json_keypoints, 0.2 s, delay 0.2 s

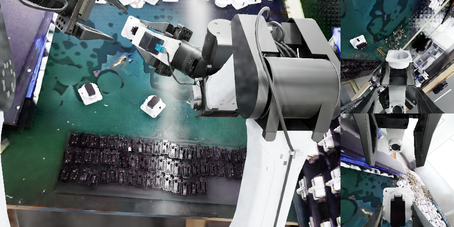R 476 -40 173, 64 76 -12, 63 -42 66, 41. L 462 15 218, 5 -81 -58, 64 -42 65, 56. Camera -1 8 699, 48 -16 -86, -8 -99 13
{"right": {"points": [400.0, -131.7, 187.9, 457.4, -27.7, 153.2, 495.3, -52.9, 193.2]}, "left": {"points": [455.6, 113.1, 286.9, 486.1, -0.5, 242.2, 437.7, 31.4, 192.9]}}

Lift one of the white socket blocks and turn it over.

{"right": {"points": [395.5, -133.4, 194.1, 457.2, -32.0, 163.7, 488.1, -53.2, 196.2]}, "left": {"points": [456.3, 111.6, 291.4, 486.7, -2.0, 246.4, 439.0, 30.4, 196.8]}}
